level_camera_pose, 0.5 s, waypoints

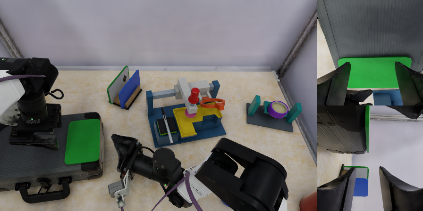R -121 611 320, -93 4 37, -4 -100 0, 35. L -290 563 316, -25 97 -4, -14 0 99, 70. Camera 719, 1 79 61, 100 -2 0
R470653330407504537496400500035 L428641329475597496486500599070

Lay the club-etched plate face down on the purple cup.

R466653332407501536499400499035 L428647330475597497485500599070
